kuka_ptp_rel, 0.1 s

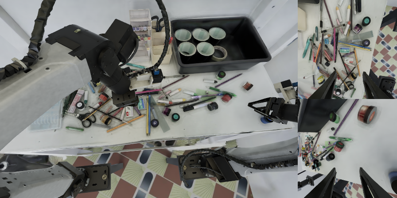R joints -70 106 69 -68 -37 -52, 186 -449 70, 49 40 -77, -23 -79 -56, 55. L joints -35 89 76 -66 12 47, 239 20 152, 3 -28 -96, -99 -12 0, 57. Camera 47 -2 564, 39 -7 -92, -10 -99 3

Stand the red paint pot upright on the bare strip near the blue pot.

R: PTP_REL {A1 5.73, A2 -0.17, A3 1.66, A4 -1.21, A5 5.06, A6 9.66}
R: GRIP(56.0)
L: PTP_REL {A1 -2.14, A2 3.77, A3 1.97, A4 0.51, A5 0.77, A6 3.87}
L: GRIP(57.7)
